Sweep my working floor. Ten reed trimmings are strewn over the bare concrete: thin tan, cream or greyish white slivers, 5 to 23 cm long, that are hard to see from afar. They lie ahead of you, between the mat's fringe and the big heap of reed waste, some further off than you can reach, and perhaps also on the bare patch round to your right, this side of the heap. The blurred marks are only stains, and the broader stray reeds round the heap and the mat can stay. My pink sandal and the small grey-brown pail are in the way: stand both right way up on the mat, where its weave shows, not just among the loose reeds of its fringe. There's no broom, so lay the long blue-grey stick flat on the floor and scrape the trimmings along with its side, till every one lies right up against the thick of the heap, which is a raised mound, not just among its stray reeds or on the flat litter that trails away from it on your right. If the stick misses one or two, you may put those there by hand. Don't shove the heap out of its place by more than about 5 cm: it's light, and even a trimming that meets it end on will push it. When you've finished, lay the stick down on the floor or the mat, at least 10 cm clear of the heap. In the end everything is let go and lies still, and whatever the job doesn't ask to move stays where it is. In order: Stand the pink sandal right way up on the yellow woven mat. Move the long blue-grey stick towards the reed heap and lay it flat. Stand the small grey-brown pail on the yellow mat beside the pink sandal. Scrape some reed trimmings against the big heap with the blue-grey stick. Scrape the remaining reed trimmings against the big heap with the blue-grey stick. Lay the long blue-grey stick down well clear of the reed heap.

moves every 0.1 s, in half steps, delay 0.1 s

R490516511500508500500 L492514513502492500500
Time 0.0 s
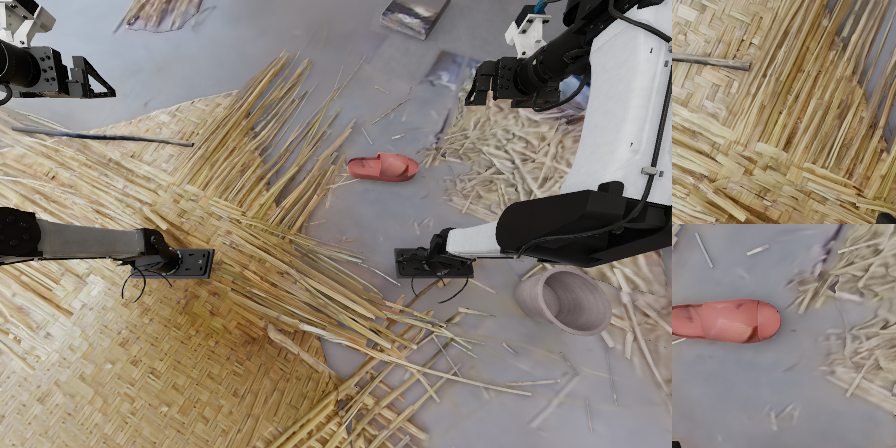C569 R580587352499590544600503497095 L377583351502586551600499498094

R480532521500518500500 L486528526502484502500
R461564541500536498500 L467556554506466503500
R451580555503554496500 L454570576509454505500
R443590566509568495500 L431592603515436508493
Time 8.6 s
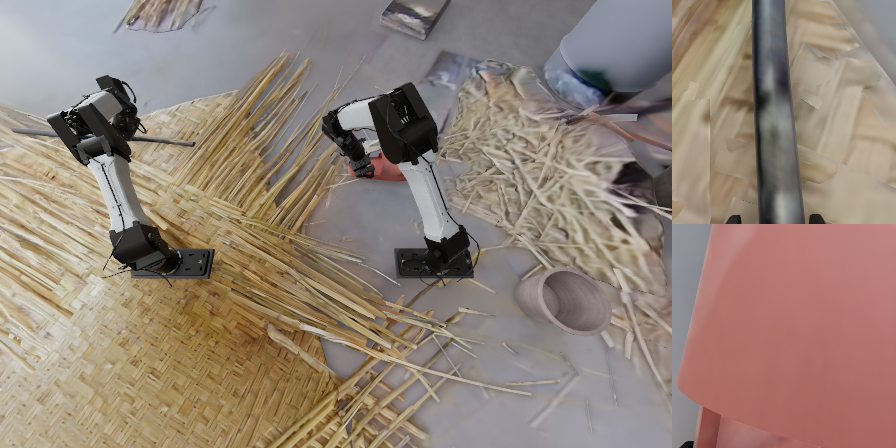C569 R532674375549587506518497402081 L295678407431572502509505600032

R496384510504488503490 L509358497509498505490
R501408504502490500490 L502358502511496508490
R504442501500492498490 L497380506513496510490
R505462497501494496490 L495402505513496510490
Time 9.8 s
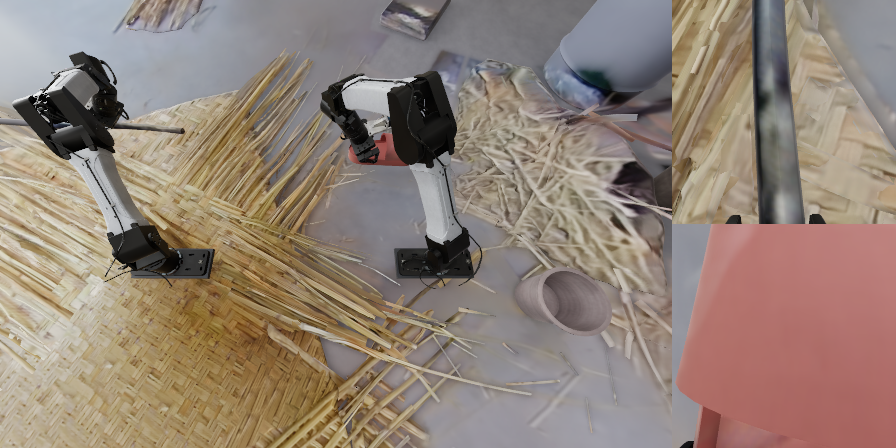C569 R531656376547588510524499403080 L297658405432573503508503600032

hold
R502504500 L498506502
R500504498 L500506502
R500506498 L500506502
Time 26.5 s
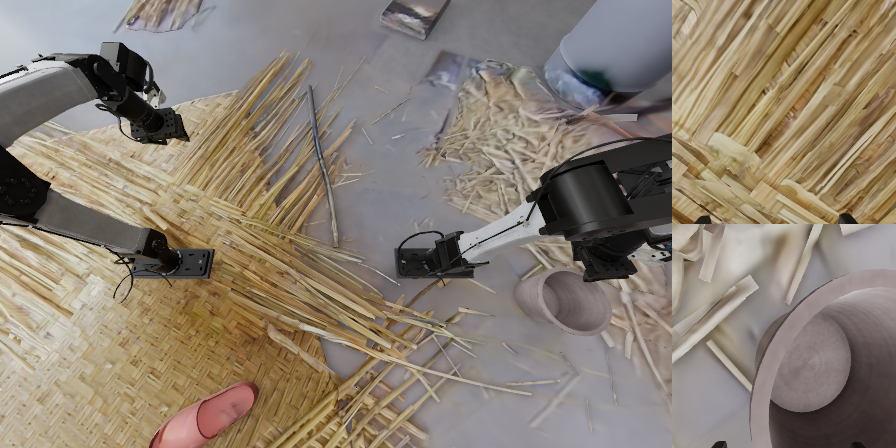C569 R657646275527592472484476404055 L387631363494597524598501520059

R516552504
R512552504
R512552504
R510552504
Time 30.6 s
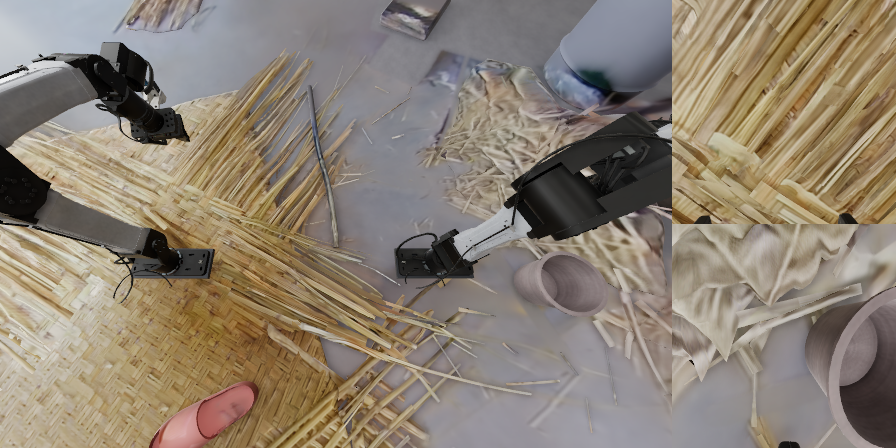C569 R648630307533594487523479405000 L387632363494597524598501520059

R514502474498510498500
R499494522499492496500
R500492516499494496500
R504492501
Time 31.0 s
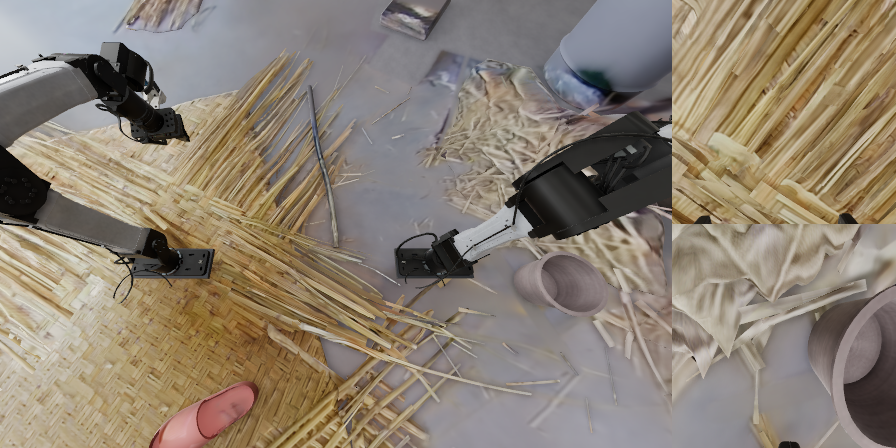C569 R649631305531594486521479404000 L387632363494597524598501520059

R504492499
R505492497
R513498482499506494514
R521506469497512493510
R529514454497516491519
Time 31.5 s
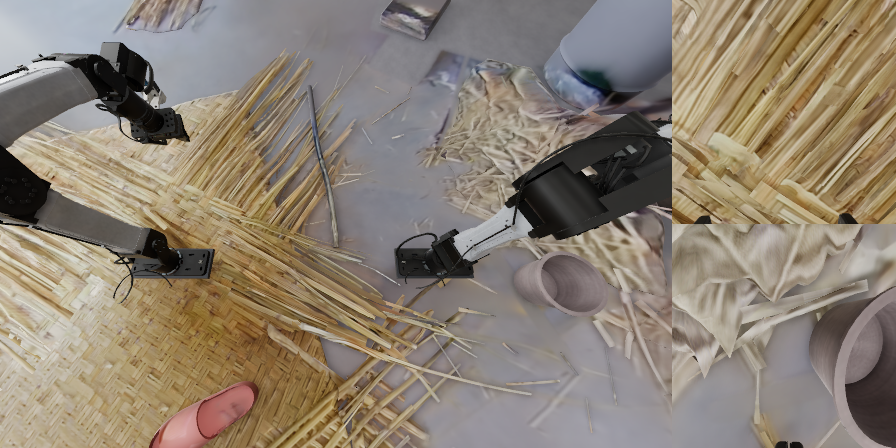C569 R649631305531594486520479404007 L387632363494597524598501520059

R535524445495520491510
R536534439495520493519
R538536441493520493513
R537536443493520493518
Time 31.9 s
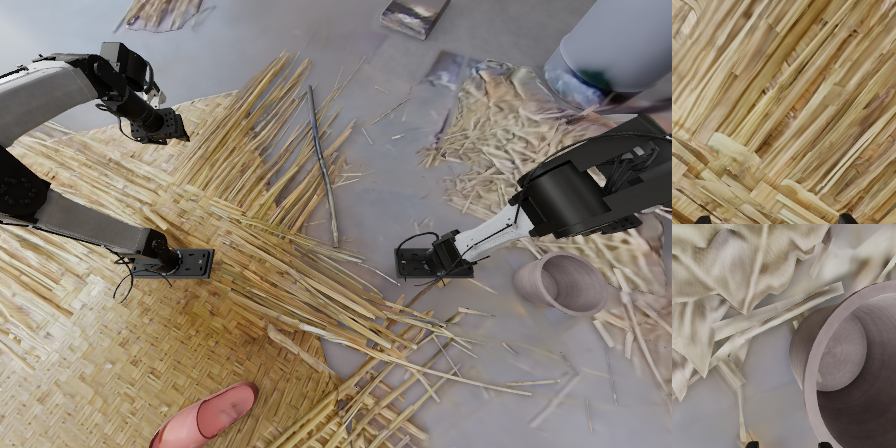C569 R654633297532593483510479403031 L387632363494597524598501520059

R537534445493518491512
R531542454495516493511
R526550462495512493505
R518556476497508495500
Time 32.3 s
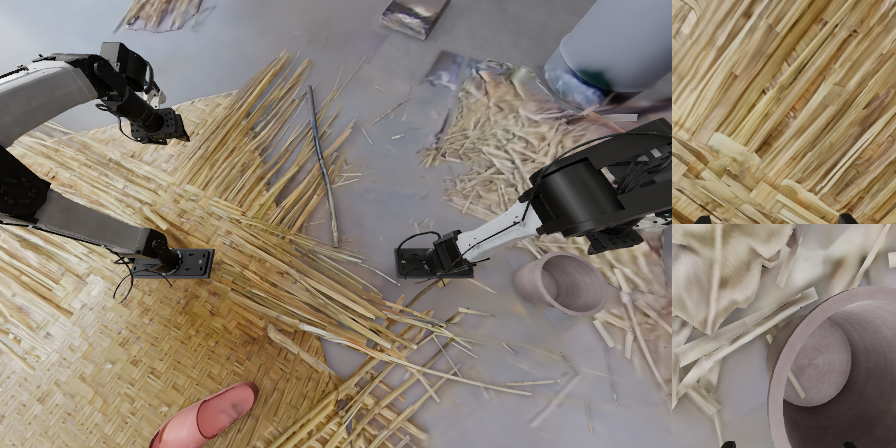C569 R658639289532592478501477403048 L387632363494597524598501520059

R514558486497504495500
R512554490497502493500
R513550492497502493500
R511546492497502493500
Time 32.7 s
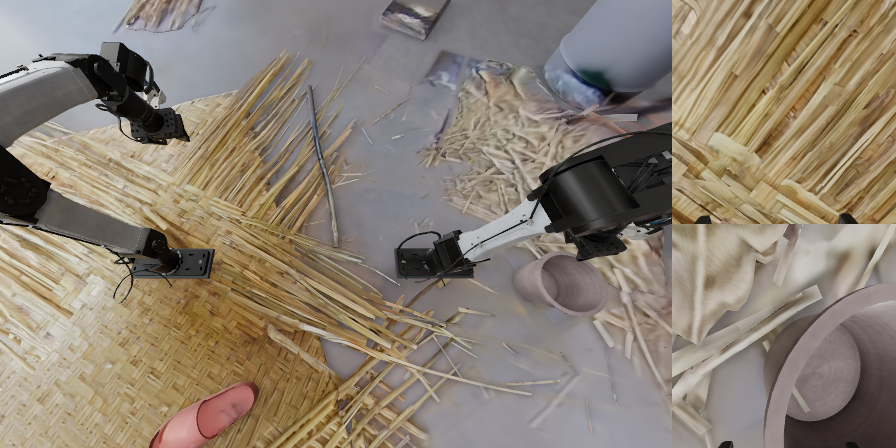C569 R659648288531592478499477403049 L387632363494597524598501520059

R513542492497502493500
R509542491497502495500
R509542491497502495500
R508542489
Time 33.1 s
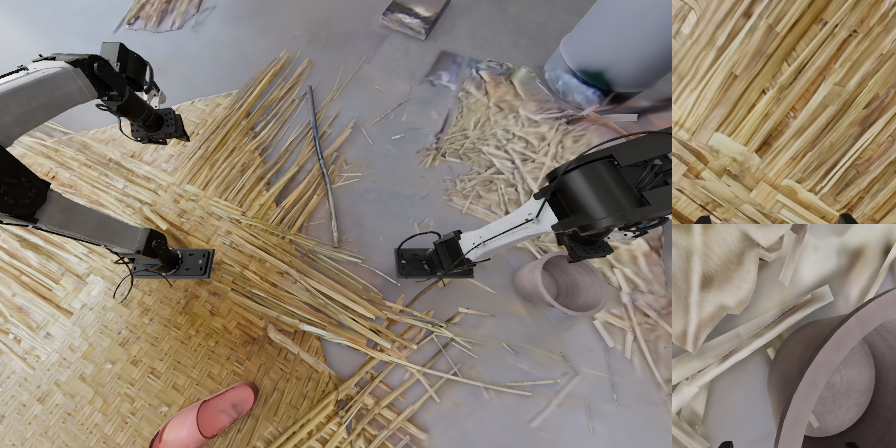C569 R659654288532592478499477403049 L387632363494597524598501520059

R506542489
R506528489
R505516491
R505508491
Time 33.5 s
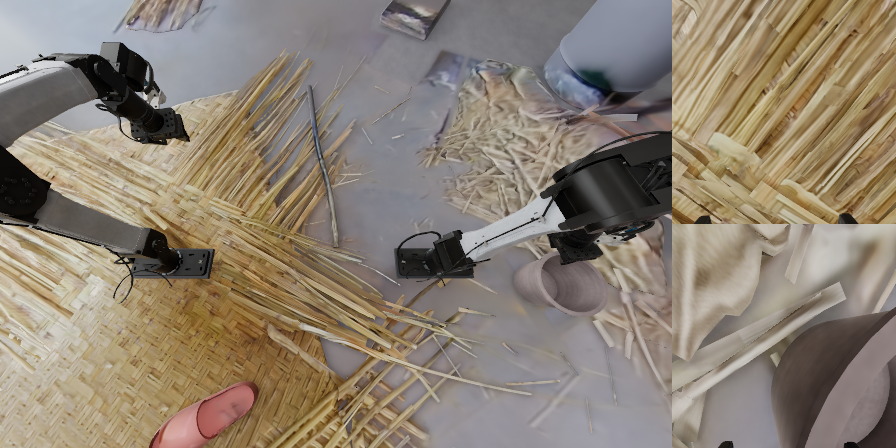C569 R660659288532592478499477403049 L387632363494597524598501520059

R502506490
R500508490
R498508490
R498508490
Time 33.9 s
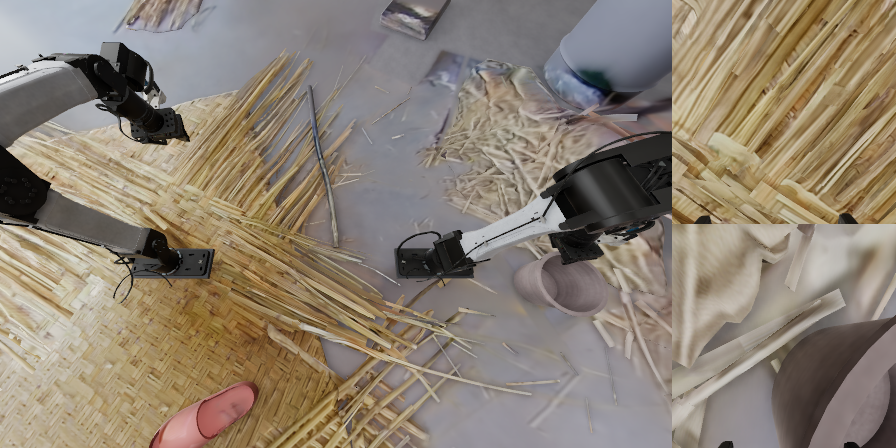C569 R660659288534591478498477403049 L387632363494597524598501520059

R499506492
R501502496
hold
hold
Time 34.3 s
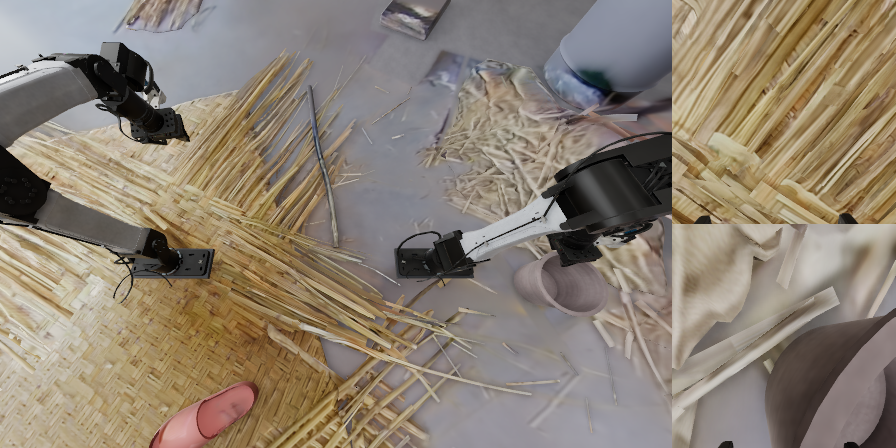C569 R660660287533591476497475403049 L387632363494597524598501520059

hold
R493506503502500502493
R489514504503498505493
R489512504503500505460
R491510505503500505460
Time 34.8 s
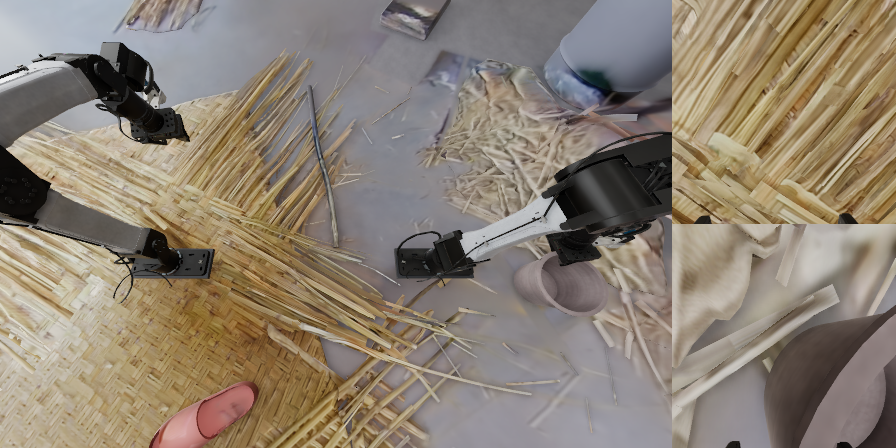C569 R659661287533591476498475403034 L387632363494597524598501520059

R497504506504500503476
R497504508504498503485
R497504508504498503485
R497504508504498503485
R497504508
R497504508
R497504506
R497504506
R497504506
R497504506
R497504504
R497504504
R495482503
R493462505
R489432504
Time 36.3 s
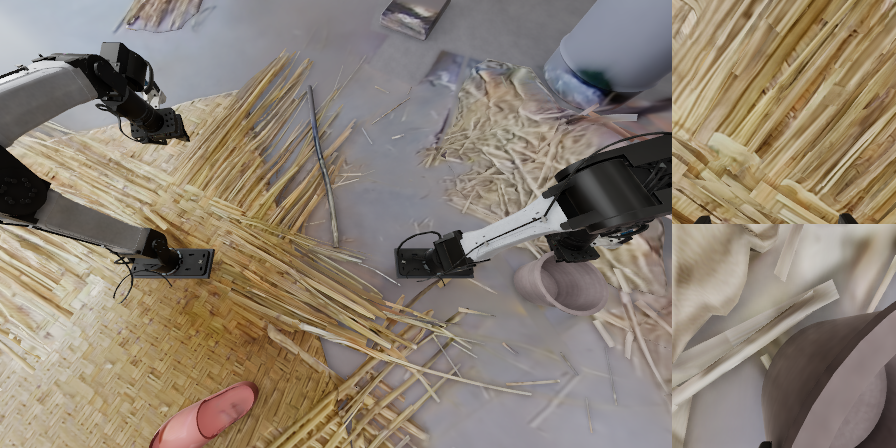C569 R659661287532592476498475403016 L387632363494597524598501520059

R490402500
R495390495
R507384491496504487490
R514408488494504487490
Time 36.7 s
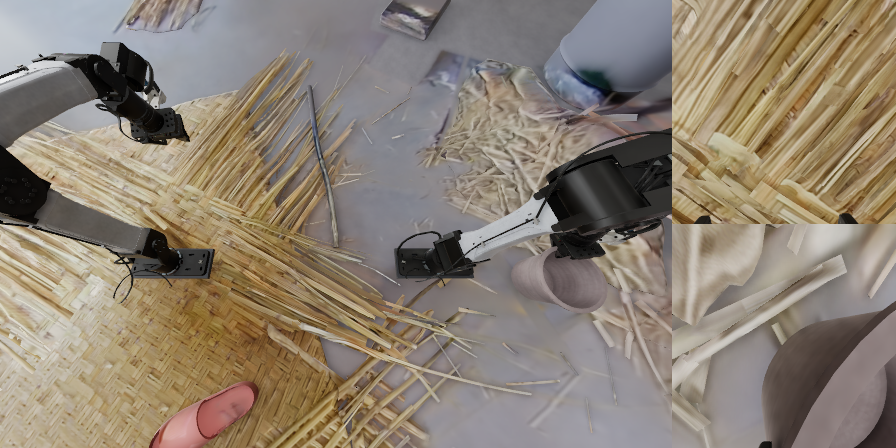C569 R655654288526594480501479402016 L387632363494597524598501520059

R512436486492504487490
R510454485492504489490
R514456486492504487490
R518456487492504485490
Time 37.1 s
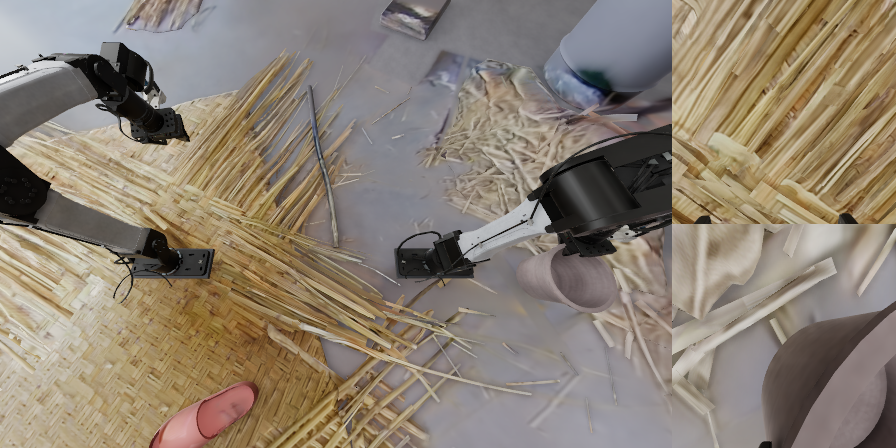C569 R654650288525595480502479402016 L387632363494597524598501520059

R522454487493504483490
R522456487493504483490
R520464487492504485490
R514480490493504491490
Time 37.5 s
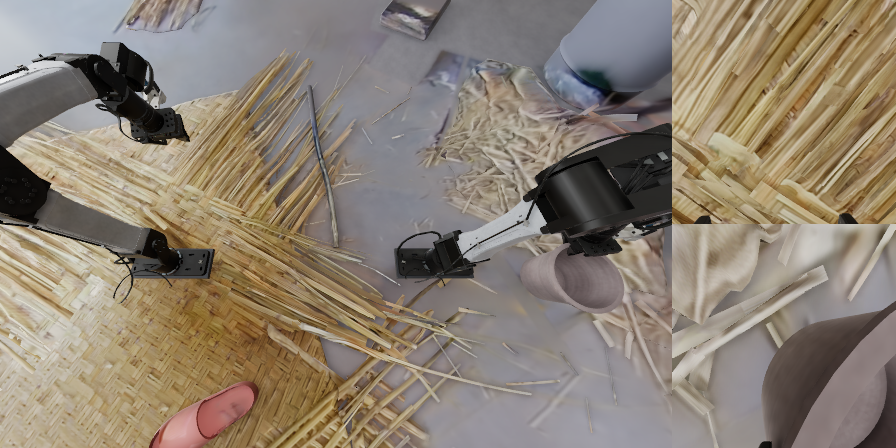C569 R655646288529594480500479402016 L387632363494597524598501520059

R507494493494502497490
R505502497
R504502499
R502504500
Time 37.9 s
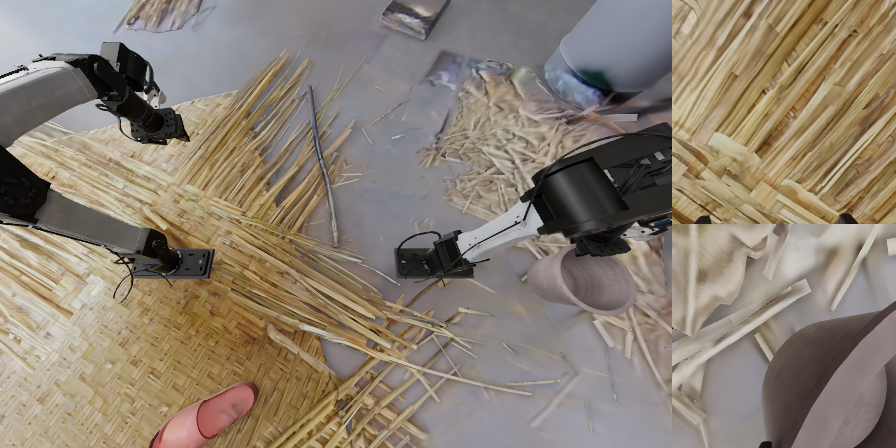C569 R657644287531592477498476403016 L387632363494597524598501520059

R500506502
R500506502
R500506502
R500506502
R500506502
R500504502
hold
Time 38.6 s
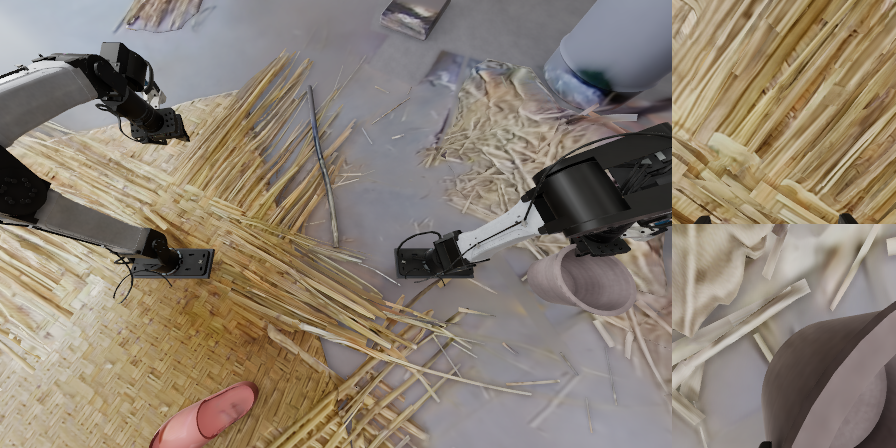C569 R657644287531592476498476403016 L387632363494597524598501520059

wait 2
R495488517502494500490
R489474533502490500490
R472450562502478500490
R457430580502470498490
R440418598502462498490
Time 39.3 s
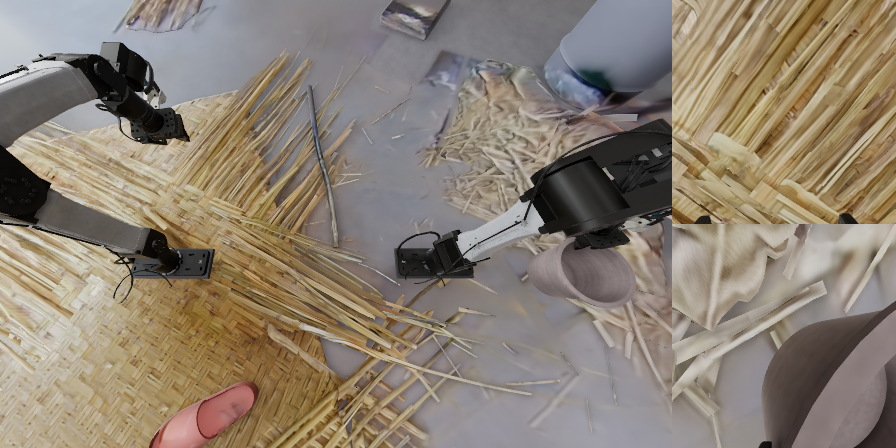C569 R656642293532592479506476403016 L387632363494597524598501520059

R433416607502456500490
R423434618500448502490
R416450623499444506490
R405472629497436506490
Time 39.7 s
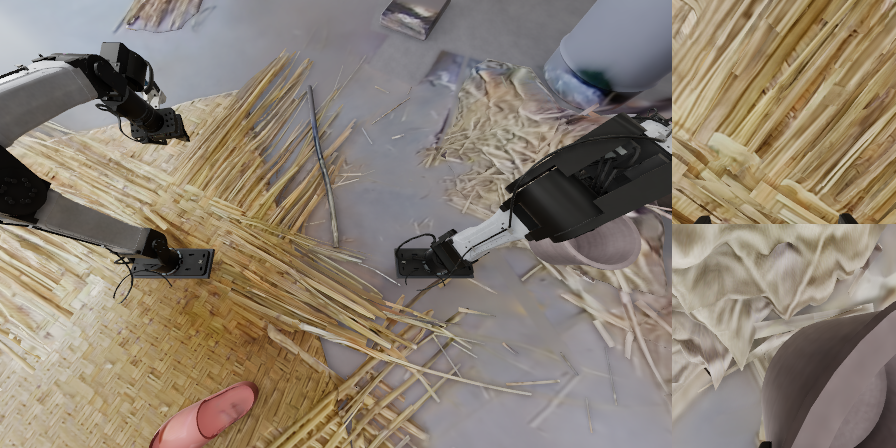C569 R647630313539591489530476408016 L387632363494597524598501520059

R400480632497430506490
R391486629499426504490
R383488625502424502490
R371488615502424502490
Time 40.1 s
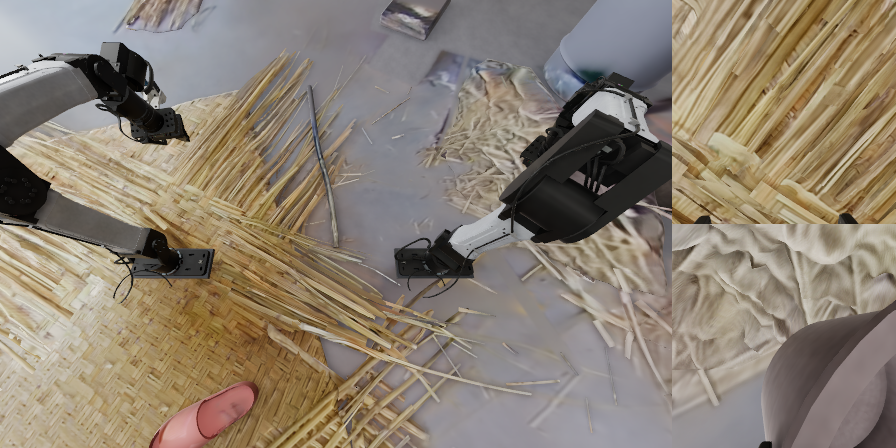C569 R629628339539592504566475429016 L387632363494597524598501520059

R362488608504424503490
R352488594504424503490
R345490585504424503490
R337490570504422503490
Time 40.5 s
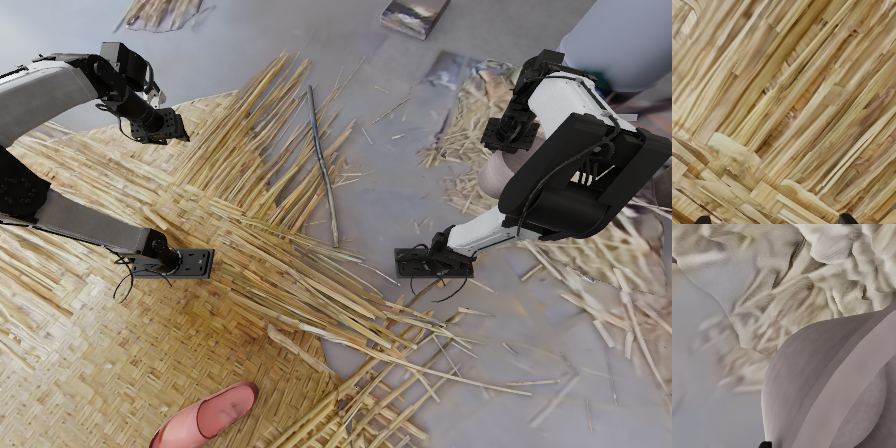C569 R605628356534592519589474463016 L387632363494597524598501520059

R333490559506422503490
R328490540505422505490
R326492525503424505490
R323494505503424505490
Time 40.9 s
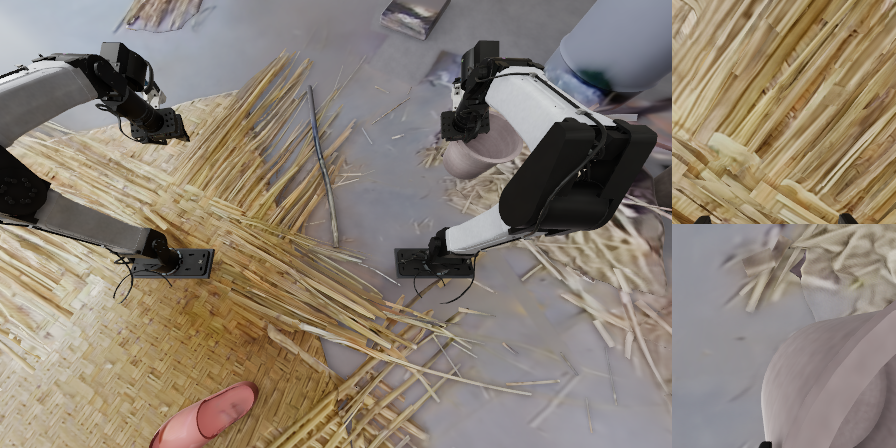C569 R580627365525592530597475497016 L387632363494597524598501520059

R322496488501422504490
R324496475501422506490
R326498463501422506490
R329500451499422506490
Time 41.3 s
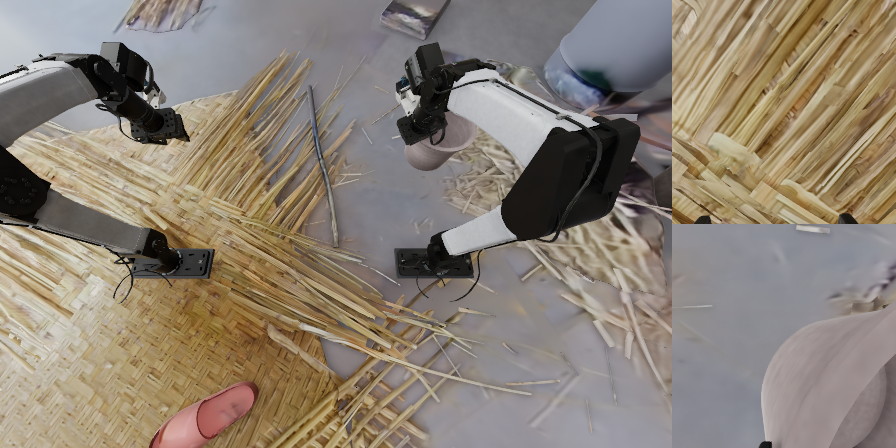C569 R551626364511592538589475537016 L387632363494597524598501520059

R328502445499420506490
R332502435499420506490
R335504432499420506490
R338504420499420506490
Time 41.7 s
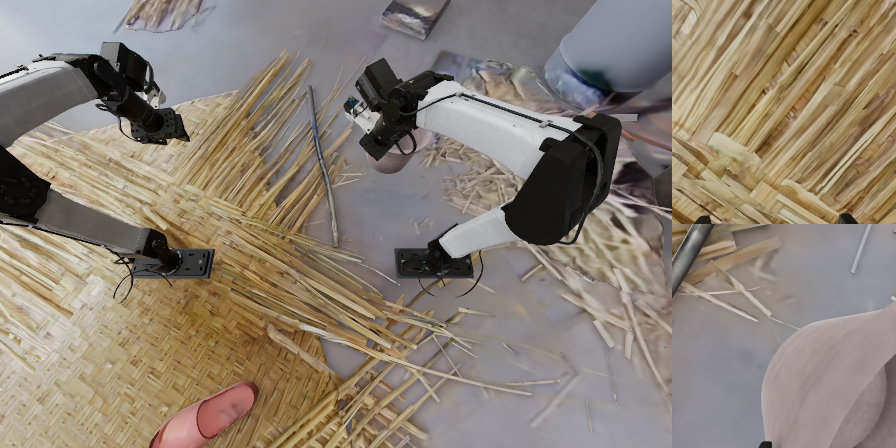C569 R524627354494592538566475571016 L387632363494597524598501520059

R342500413499420506490
R348494395499422508490
R356494386499422508490
R368494370499422508490
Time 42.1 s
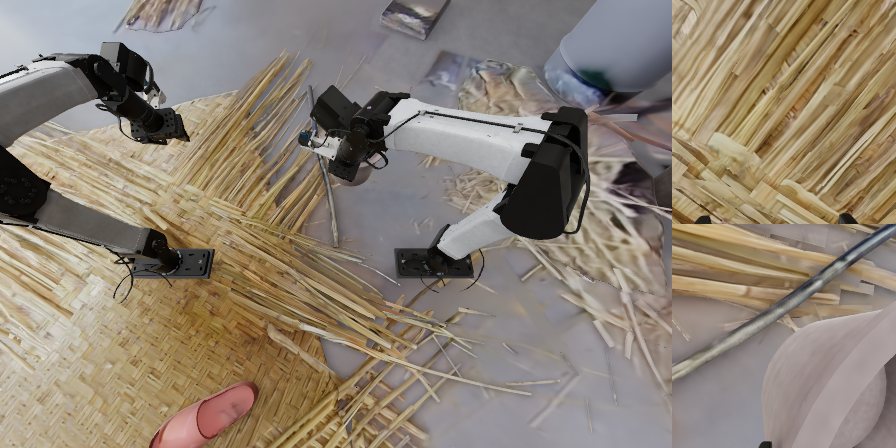C569 R500628338480593532532475591016 L387632363494597524598501520059

R380496362497424508490
R392496352497424506490
R401496345495424505490
R414496337495424507490
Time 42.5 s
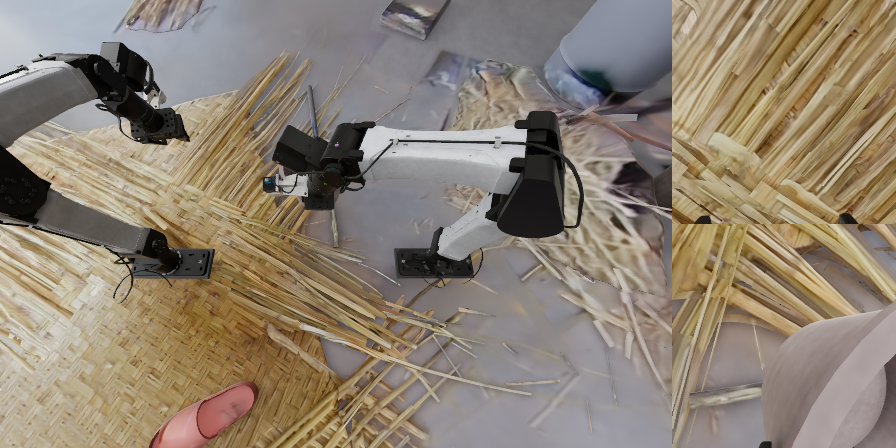C569 R482629316470593522494475597016 L387632363494597524598501520059

R427496331493426507490
R443496323493426507490
R453494321493426505490
R461494320493428505490
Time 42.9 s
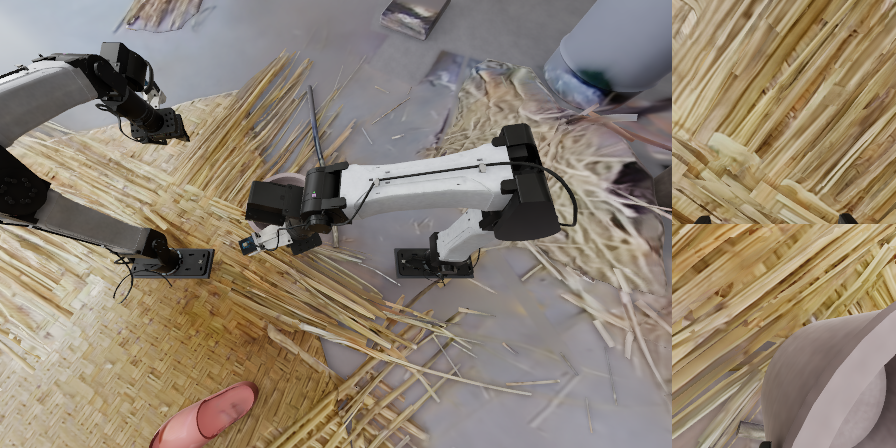C569 R472630289464593508458476587016 L387632363494597524598501520059

R467496321493430505490
R462500328491434505490
R453502335491436503490
R433504348491442503490
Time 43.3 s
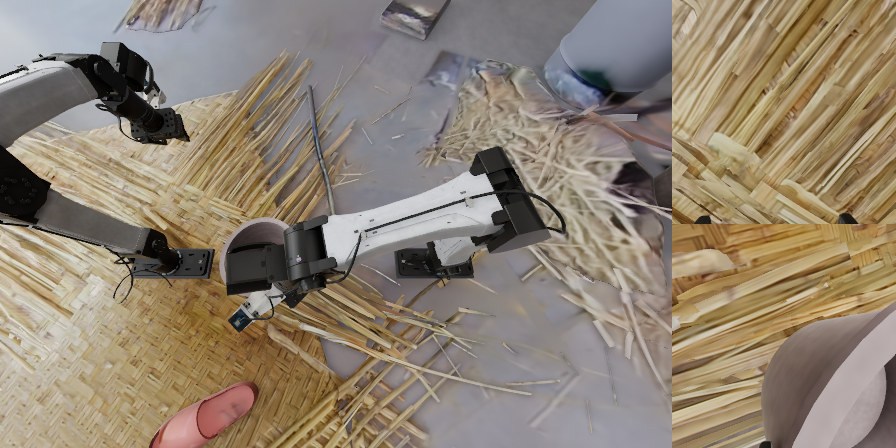C569 R467630261464593495430476567016 L387632363494597524598501520059

R421506360491446503490
R412510377492450501490
R410512389492454499490
R411514397492456497490
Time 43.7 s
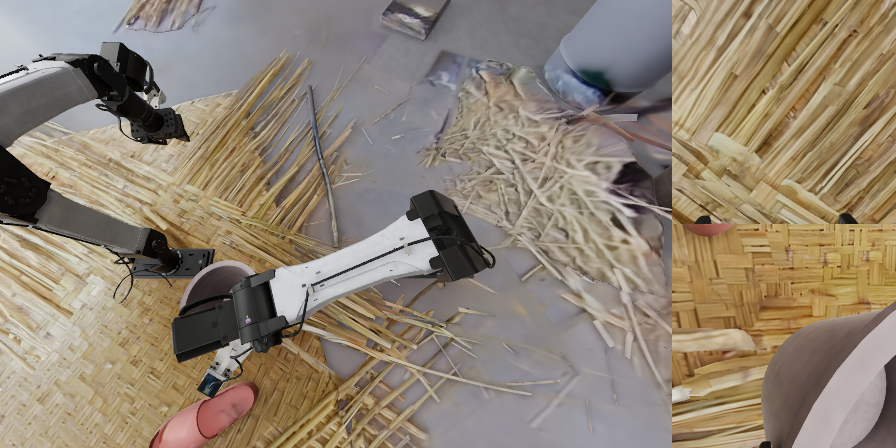C569 R452633240464592486416474548016 L387632363494597524598501520059

R415514398493456495490
R438530415493462493490
R464548434493470491490
R500564462496478487490
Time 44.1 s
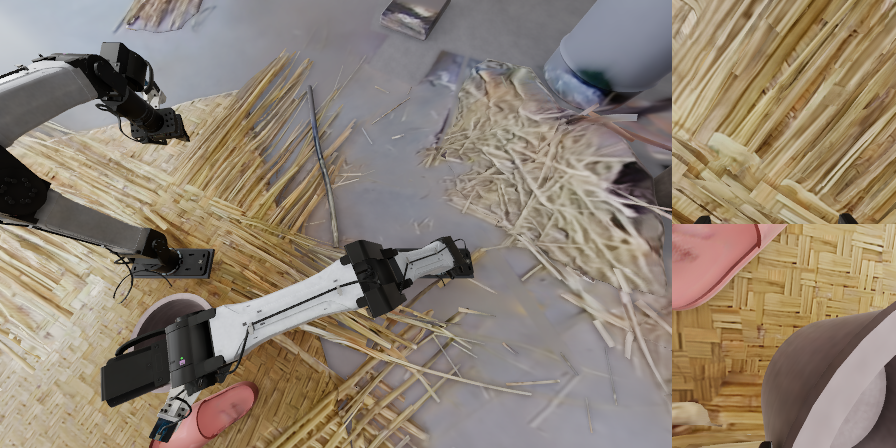C569 R433636226463591480411471534016 L387632363494597524598501520059

R510564475496484487490
R513550482493488491490
R507540479491490495490
R505540479490490496490
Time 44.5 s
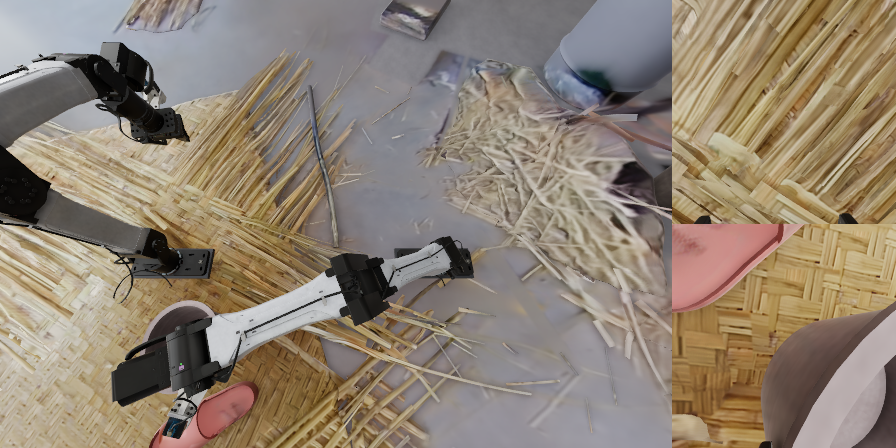C569 R433646225469593481408475530016 L387632363494597524598501520059

R501532478488492500490
R500532476488492502490
R501528478488492502490
R497512477487492504490
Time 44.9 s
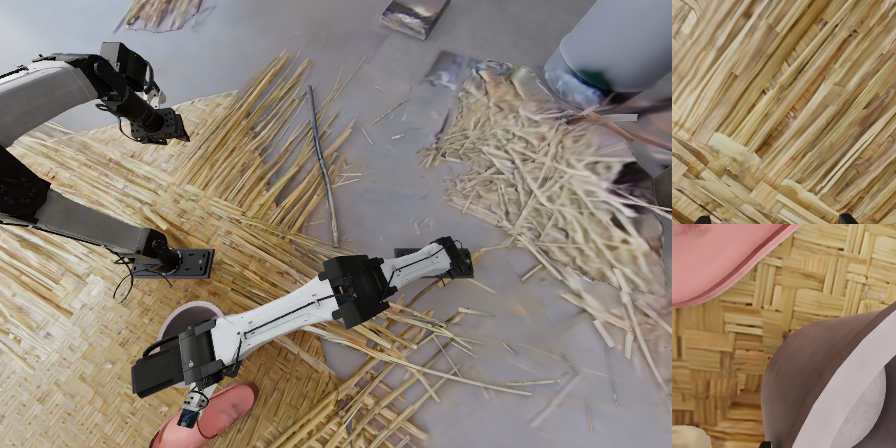C569 R434654225472594482407478529016 L387632363494597524598501520059

R496504475487492506490
R496504475487492504490
R499502478488492502490
R499500478488492502490
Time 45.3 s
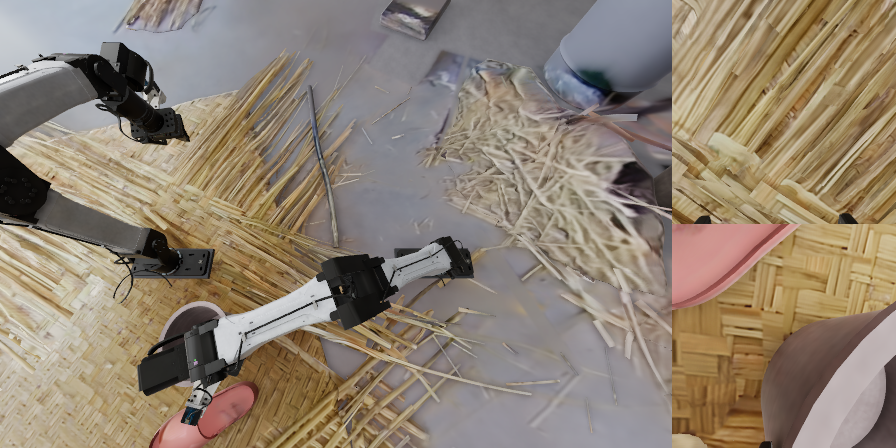C569 R434656225470594481407477530016 L387632363494597524598501520059

R503502478488492500490
R507502479488492498490
R507500481488492498490
R507500481490492498490
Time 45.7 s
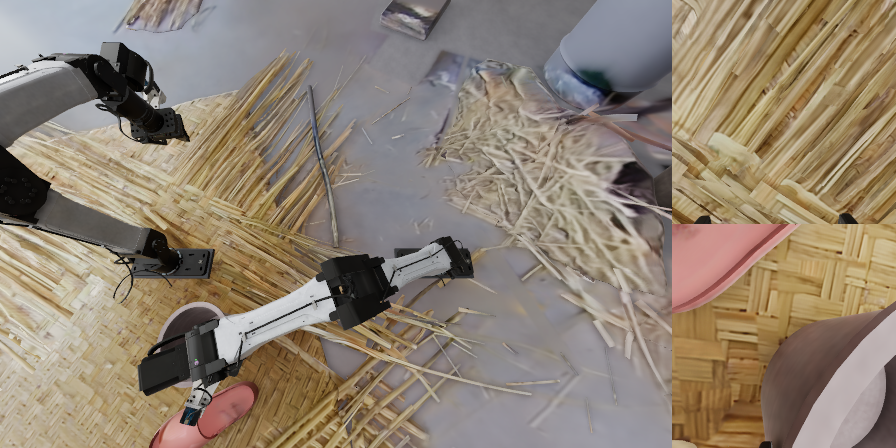C569 R433656225469593481408476530016 L387632363494597524598501520059

R507498481490492498490
R507498481490492498490
R509498483490494496490
R510498487494496497490
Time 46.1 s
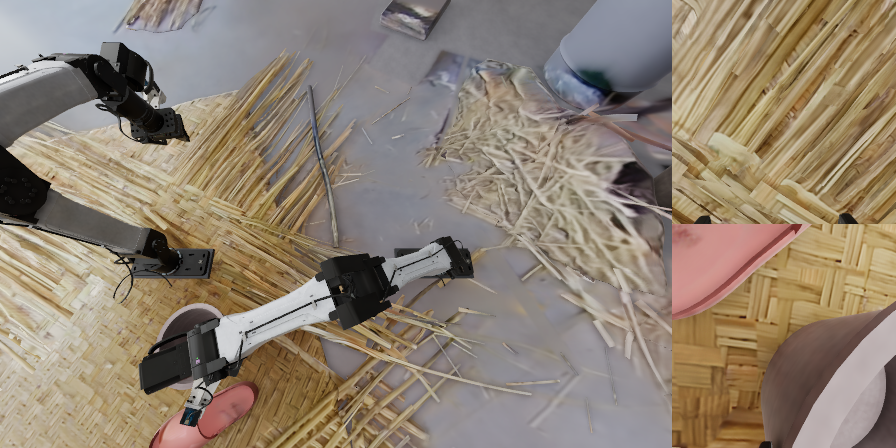C569 R432656224468592478407475528016 L387632363494597524598501520059

R511498492
R511498496
R511498496
R509498495
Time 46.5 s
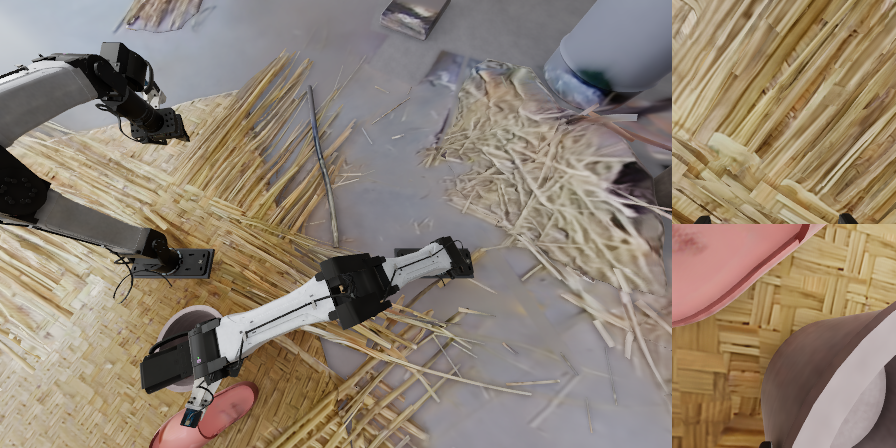C569 R433656223469592476407475528016 L387632363494597524598501520059

R509498497
R509498497
R509498497
R509498497
R506498499
R506500501
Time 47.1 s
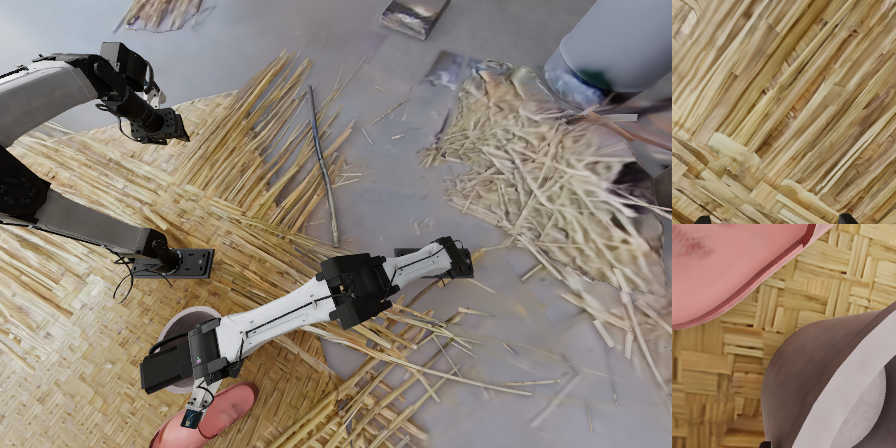C569 R433656223469592475407476527016 L387632363494597524598501520059

R504500503
R501500504
R499502506
R499500506
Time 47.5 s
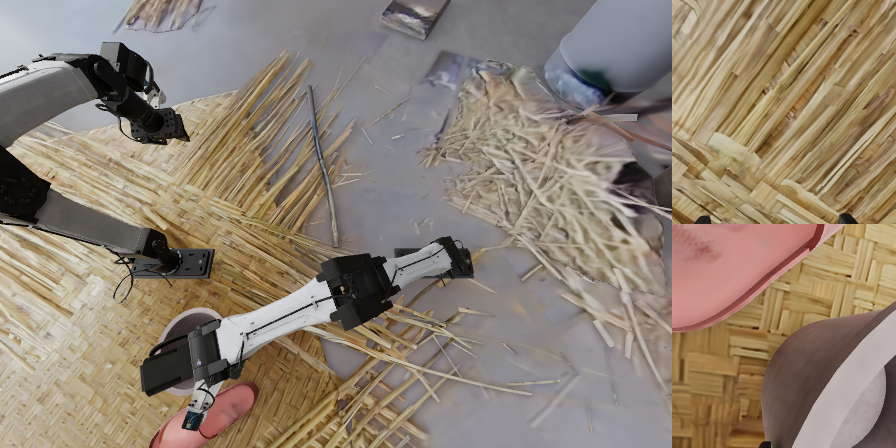C569 R434656222470592474406477527016 L387632363494597524598501520059

R499500506
R499500506502502498535
R499500506502502500535
R495500507502502500527
R484498512503502507500
